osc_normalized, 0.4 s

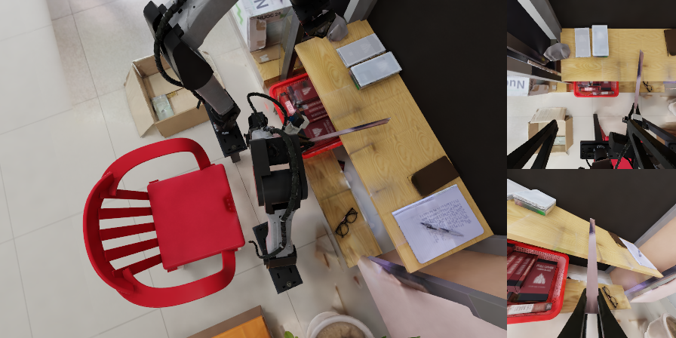R 239 57 493, 95 -24 -21, -11 -88 47, 12. L 279 277 766, 47 -1 -88, 0 -100 1, 93. Camera -26 -98 1232, 8 19 -98, 93 -37 0

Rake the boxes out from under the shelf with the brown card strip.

[-0.294, -0.042, 0.080, -0.351, 0.021, 0.268, 1.00, 0.000, 0.000, 0.000, 0.000, 0.000, 0.000, -1.00]
